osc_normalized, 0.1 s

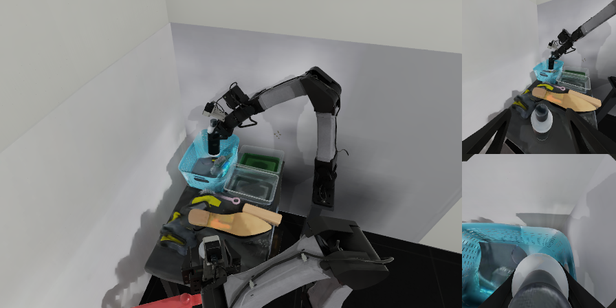R 469 -301 105, 70 13 -70, 10 -99 -9, 47. L 300 221 196, 49 -87 -12, -87 -48 -6, 85. Camera 156 517 821, 20 -70 -69, -96 -28 0

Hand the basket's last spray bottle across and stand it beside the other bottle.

[0.000, 0.000, 0.010, 0.000, 0.000, 0.000, 0.91, -0.023, -0.071, 0.034, 0.014, 0.005, -0.011, -0.87]
